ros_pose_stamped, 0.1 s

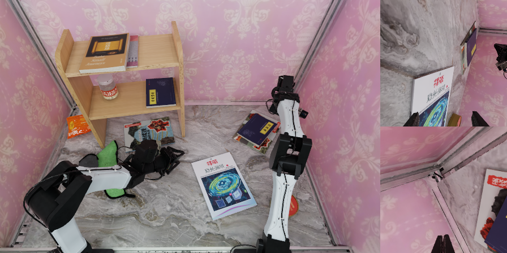R 621 -486 122, 58 -36 -73, -59 44 -68, 0. L 353 -13 92, 50 -72 -48, 28 -38 88, 53. Camera -121 -53 877, 63 0 -78, 0 -100 0
right_pose: {position: {x: 0.6210, y: -0.4862, z: 0.1223}, orientation: {x: -0.428, y: 0.827, z: -0.314, w: 0.187}}
right_gripper: {position: 0.0000}
left_pose: {position: {x: 0.3527, y: -0.0127, z: 0.0916}, orientation: {x: 0.818, y: 0.263, z: 0.151, w: 0.489}}
left_gripper: {position: 0.0528}

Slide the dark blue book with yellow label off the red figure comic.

right_pose: {position: {x: 0.6353, y: -0.5064, z: 0.0956}, orientation: {x: -0.404, y: 0.835, z: -0.320, w: 0.193}}
left_pose: {position: {x: 0.3528, y: -0.0127, z: 0.0917}, orientation: {x: 0.818, y: 0.263, z: 0.151, w: 0.489}}
left_gripper: {position: 0.0532}
